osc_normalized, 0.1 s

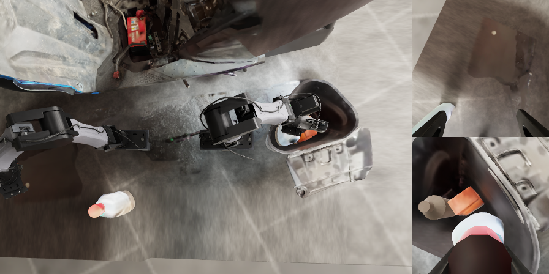R 50 -488 344, -12 -46 -88, -96 28 -1, 49. L -164 560 442, -19 40 -90, 91 42 0, 84. Camera -122 -204 1362, 13 7 -99, 1 -100 -7

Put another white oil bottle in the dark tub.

[0.000, 0.000, 0.000, 0.000, 0.000, 0.000, 0.86, 0.000, 0.000, 0.000, 0.000, 0.000, 0.000, -0.85]
